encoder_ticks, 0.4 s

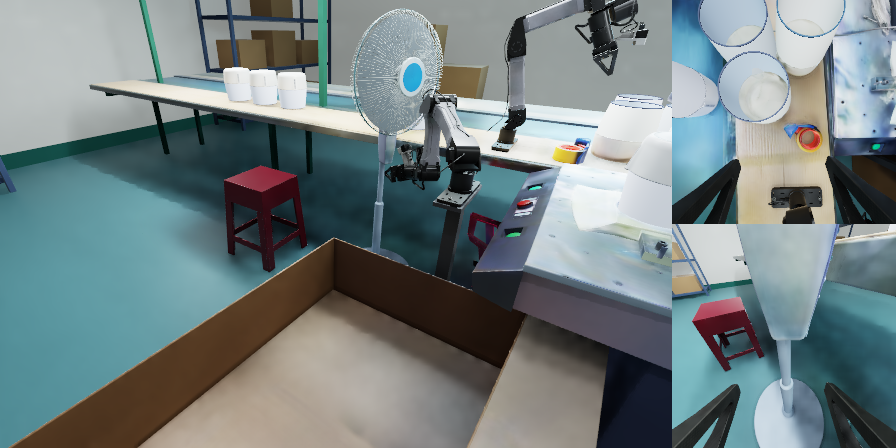R joints 128 159 59 82 -27 -7, -366 32 -110, -88 39 -28, 42 91 -4, 91. L joints 12 76 99 -85 7 11, 270 354 310, 47 0 -88, -1 -100 0, 92. Camera 231 -1288 421, -49 72 -49, 82 57 1
3505,3862,2724,2984,1736,1973,91,2187,2909,3170,1084,2123,2177,92

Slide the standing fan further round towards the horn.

3490,3844,2714,2985,1711,1948,92,2187,2909,3170,1084,2123,2177,92
